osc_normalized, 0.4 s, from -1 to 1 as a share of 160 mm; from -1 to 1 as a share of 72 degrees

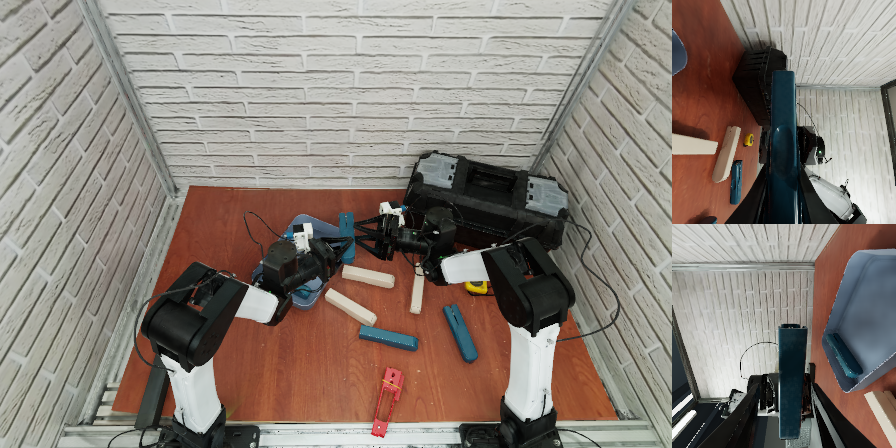R 413 -9 186, 20 98 -1, -1 0 -100, 51. L 382 21 181, 58 -81 -4, 3 -2 100, 25. Camera -137 61 877, 64 -2 -77, -1 -100 1

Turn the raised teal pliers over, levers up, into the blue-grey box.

[-0.138, -0.304, -0.135, -0.164, 0.065, 0.039, -0.31, 0.106, 0.238, -0.211, 0.309, -0.050, -0.064, 1.00]
